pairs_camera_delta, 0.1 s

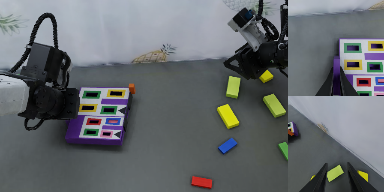R 218 -91 949, -57 -1 82, 68 -57 46, 45. L -177 28 923, 18 15 97, 98 2 -18, 12. Camera 808, 0 -58 -81

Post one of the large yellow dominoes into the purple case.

R: position x=+54 y=+0 z=-4 rotation rx=-3.3 ry=+9.2 rz=+5.8 grip=+5 | L: position x=+20 y=-6 z=-22 rotation rx=-3.1 ry=+14.0 rz=-4.5 grip=-12
